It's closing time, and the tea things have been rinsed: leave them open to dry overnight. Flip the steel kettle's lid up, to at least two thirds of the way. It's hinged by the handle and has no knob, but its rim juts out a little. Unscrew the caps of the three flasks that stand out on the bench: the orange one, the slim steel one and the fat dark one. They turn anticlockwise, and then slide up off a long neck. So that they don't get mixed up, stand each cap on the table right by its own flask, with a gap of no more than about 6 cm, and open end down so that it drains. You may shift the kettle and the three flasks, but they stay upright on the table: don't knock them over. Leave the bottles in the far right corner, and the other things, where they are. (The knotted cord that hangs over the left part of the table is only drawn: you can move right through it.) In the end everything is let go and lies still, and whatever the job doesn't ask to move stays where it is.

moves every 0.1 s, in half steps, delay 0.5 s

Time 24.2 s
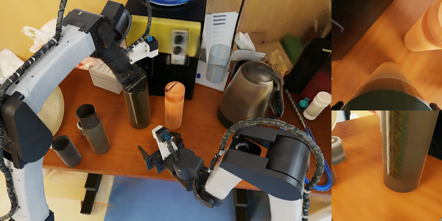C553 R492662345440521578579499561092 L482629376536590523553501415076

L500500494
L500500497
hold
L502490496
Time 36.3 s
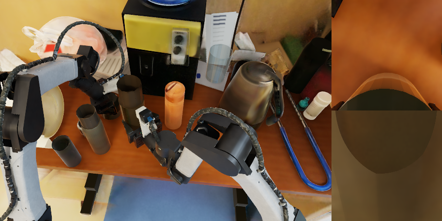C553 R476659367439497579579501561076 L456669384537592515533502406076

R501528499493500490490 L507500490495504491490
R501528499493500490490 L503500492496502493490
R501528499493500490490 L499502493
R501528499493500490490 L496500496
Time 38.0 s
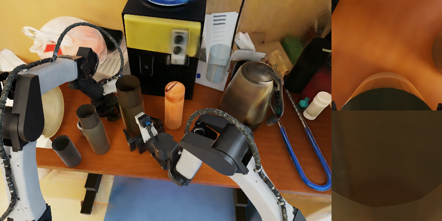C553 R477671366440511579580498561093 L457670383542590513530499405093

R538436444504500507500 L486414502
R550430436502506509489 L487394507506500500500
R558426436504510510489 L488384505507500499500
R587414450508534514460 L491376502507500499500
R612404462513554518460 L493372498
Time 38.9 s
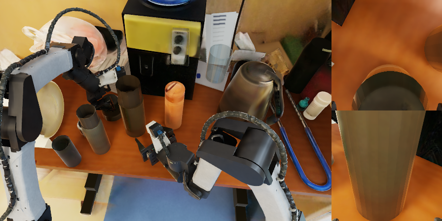C553 R489665353443516580581495559074 L455659384542590512531498405093

R674436525497594500500 L500460473493500501500
R673446529495590494500 L501476480493500501500
R670444540496588496500 L500486489
R661440542496584498500 L502488496
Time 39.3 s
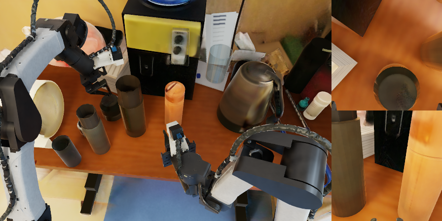C553 R510646349475507597597499525001 L455639386542589516531503405093

R636452541496568498500 L503492500
R612462536496554498500 L503494500
R577478527496534498500 L503496503
R551484523499520499500 L503498500
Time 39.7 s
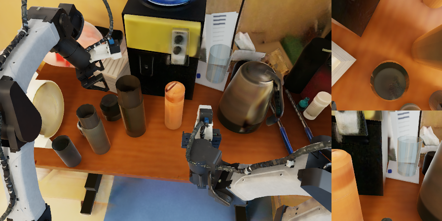C553 R535635354520508598598499480000 L455634383542590513531500405093

R525486515501510501500
R509486510503504503500
R498486507
R497486506
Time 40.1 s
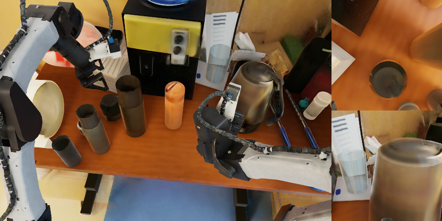C553 R555629361550510586587497450000 L455634383542590513531499405093

R495486507504500504500
R495484507504500504500
R497486506504500504500
R498492504
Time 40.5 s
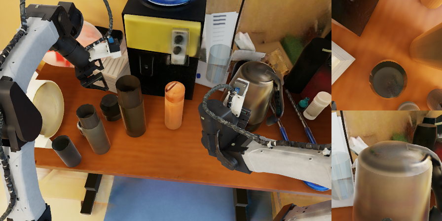C553 R559629362554510584584496446000 L455634383542590513531499405093

hold
hold
hold
hold
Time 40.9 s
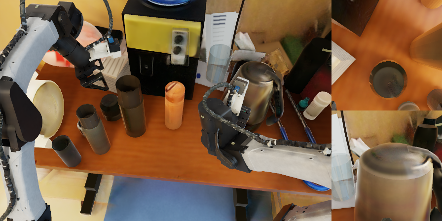C553 R558627363554510584584497446000 L455634383542590513531499405093

R505500509
R512502516
R519502529
R521502538
R515504540
R511502539
R503498530
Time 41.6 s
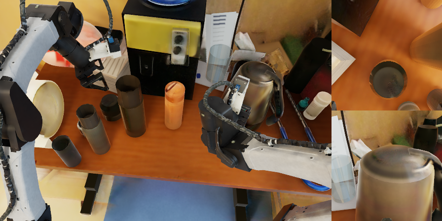C553 R559627364554510584584498446000 L455634383542590513531499405093

R502496523
R499492514
R500488511
R498484507
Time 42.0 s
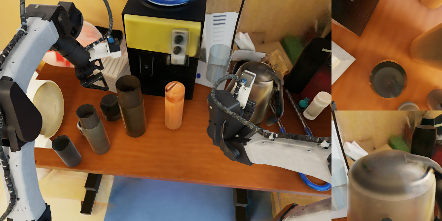C553 R564628369555510583583498445000 L455634383542590513531499405093

R500478506
R501470504
R503464503
R506460500
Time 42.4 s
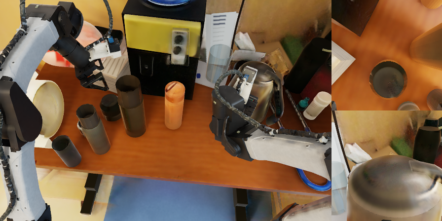C553 R564627372554510584584499446000 L455634383542590513531499405093

R509456498
R511458498
R514460498
R519458497
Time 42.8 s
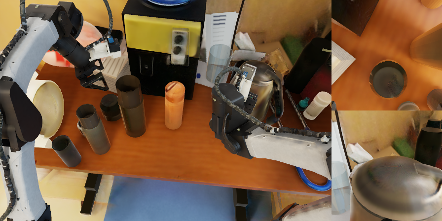C553 R564626373553511584585497447000 L455634383542590513531499405093

R520458495
R526454493
R532454490
R536454486
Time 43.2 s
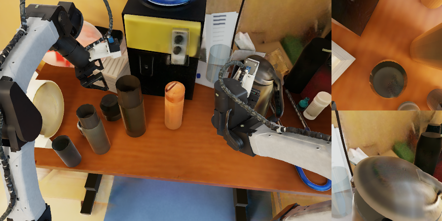C553 R565622373553511584585498447000 L455634383542590513531499405093

R539456480
R532466482
R523476484
R518486487
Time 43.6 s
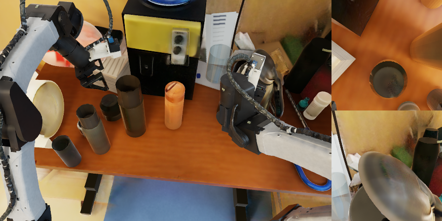C553 R567617372553511584585498447000 L455634383542590513531499405093

R516492488
R518492487
R516492488
R510498491
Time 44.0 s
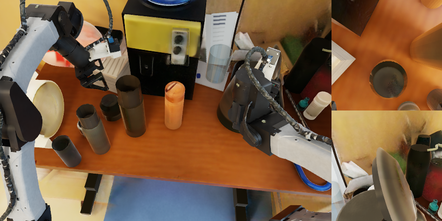C553 R573610370553510584584500446000 L455634383542590513531499405093

R507502493
R506504495
R506504495
R506504495
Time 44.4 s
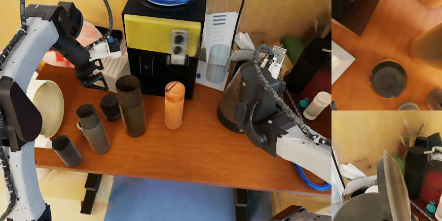C553 R575608369553510584585500447000 L455634383542590513531499405093

R506504495
R504506496
R503506497
R501506499
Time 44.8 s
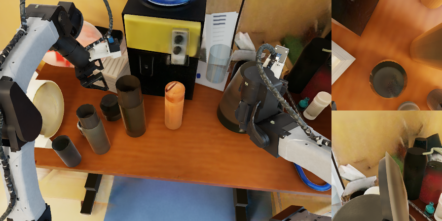C553 R575608369553510584585500447000 L455634383542590513531499405093

hold
hold
hold
hold
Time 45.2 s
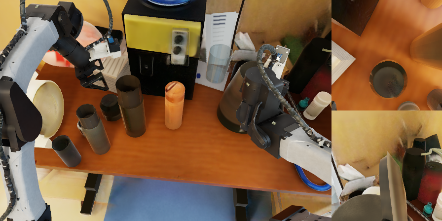C553 R576608368553510584585499447000 L455634383542590513531499405093

R483496494
R469496487
R451494477499498501514
R438494468497492503507
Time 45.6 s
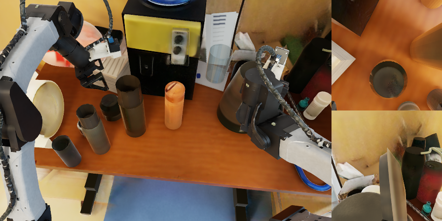C553 R576609368553510584584498446000 L455634383542590513531499405093

R429494470493482507508
R428490474490474512500
R414492484480458513519
R397502491470444514516
R384514498458432514527
R378522500449428512519
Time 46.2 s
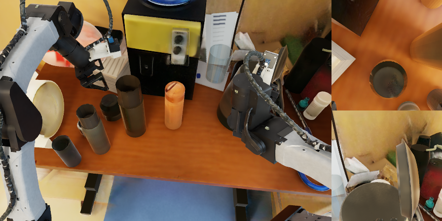C553 R566610364549512587587496452007 L455634383542590513531499405093

R382530502437430509529
R384540501430432504520
R391552499422438498525
R400556494418444494515
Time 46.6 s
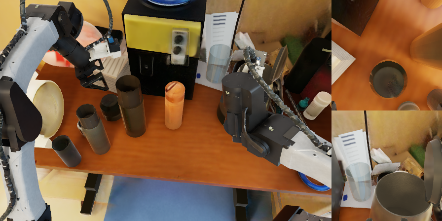C553 R554607362527523593596497472035 L455634383542590513531499405093

R403556492420442487512
R406558486424436483500
R422558480429430476500
R432554476433424474500
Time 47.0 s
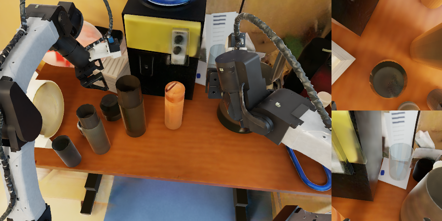C553 R539606365500544590600498501067 L455634383542590513531499405093

R449546471442430475500
R460542466451436477500
R476538459460450480500
R486532461468462483500
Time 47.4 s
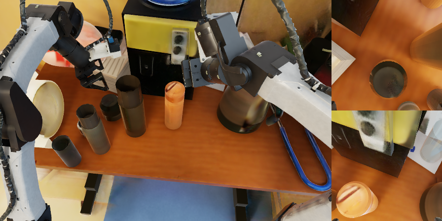C553 R524610369482571568596498528082 L455634383542590513531499405093

R494526467476476489500
R497522476483484494500
R497518481486490497500
R496516487487494498500
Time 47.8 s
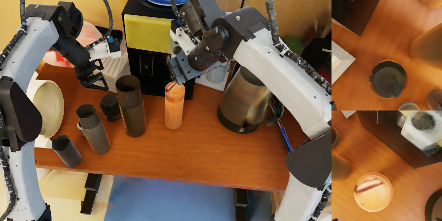C553 R516614370474587542582497558082 L455634383542590513531499405093

R495514491489496500500
R493514493490496498500
R495514494492496500500
R497510494494498500500
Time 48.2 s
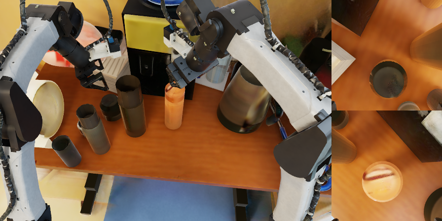C553 R516615367474590534576497565082 L455634383542590513531499405093

R499502496
hold
hold
hold
